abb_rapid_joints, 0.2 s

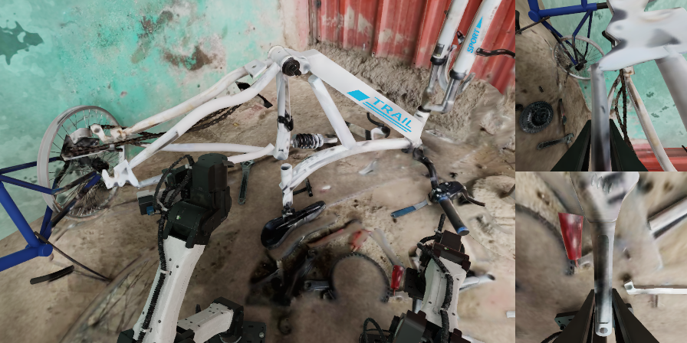R joints -26 56 36 -65 -3 -12, 132 -287 73, 10 1 -100, -24 -97 -3, 22. L joints -17 55 86 -53 -74 -94, 202 339 471, 52 85 -11, 32 -8 94, 22. Camera -249 -10 964, 68 19 -71, 14 -98 -13
T_ROB_R: MoveAbsJ [-26.5,56.1,35.5,-64.7,-2.7,-12.2], vmax, fine, tool0;
T_ROB_R: g_MoveTo 21.8;
T_ROB_L: MoveAbsJ [-17.2,55.4,85.7,-53.2,-74.2,-93.9], vmax, fine, tool0;
T_ROB_L: g_MoveTo 21.8;

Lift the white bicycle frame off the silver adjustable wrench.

T_ROB_R: MoveAbsJ [-27.0,54.8,37.3,-63.1,-3.9,-12.4], vmax, fine, tool0;
T_ROB_R: g_MoveTo 11.2;
T_ROB_L: MoveAbsJ [-16.1,55.5,84.0,-51.2,-74.9,-94.6], vmax, fine, tool0;
T_ROB_L: g_MoveTo 15.5;
